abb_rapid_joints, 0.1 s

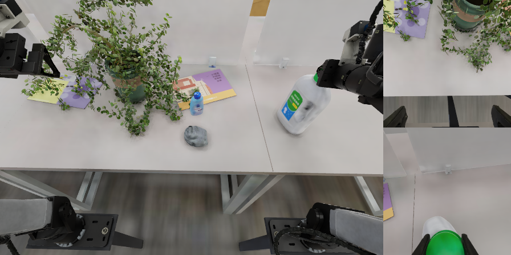R joints -10 69 52 -13 1 0, 383 -376 246, 86 -16 -49, -17 -99 1, 34. L joints 13 77 97 -85 7 11, 272 352 311, 44 -2 -90, 1 -100 2, 93. Camera -47 -2 566, 58 1 -82, 2 -100 0
T_ROB_R: MoveAbsJ [-9.6,68.9,52.3,-12.8,0.6,-0.4], vmax, fine, tool0;
T_ROB_R: g_MoveTo 34.3;
T_ROB_L: MoveAbsJ [13.1,77.4,97.3,-84.8,6.7,10.7], vmax, fine, tool0;
T_ROB_L: g_MoveTo 93.2;

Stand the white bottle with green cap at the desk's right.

T_ROB_R: MoveAbsJ [-9.6,69.0,51.8,-13.6,0.4,-0.2], vmax, fine, tool0;
T_ROB_R: g_MoveTo 0.0;
